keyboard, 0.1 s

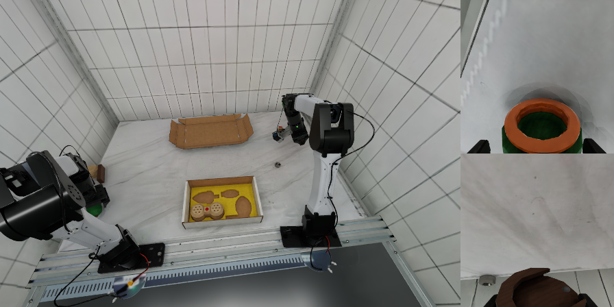R 342 604 627, 46 88 9, -6 -7 100, 55. L -520 645 287, -24 96 -12, 75 27 60, 66. Camera 675, 0 75 66, 100 0 0

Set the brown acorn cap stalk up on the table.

R> f11 s1 x11
